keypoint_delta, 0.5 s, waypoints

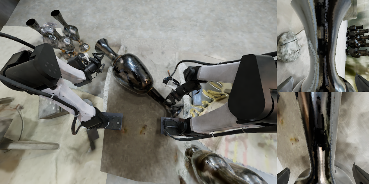R 165 578 109, -52 82 -25, 56 54 63, 91. L -273 543 385, 43 37 82, 34 -91 23, 92. Camera 709, -4 97 26, 100 4 0

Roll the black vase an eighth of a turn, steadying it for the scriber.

R477536490499498497504503503 L500500500502496501499504499
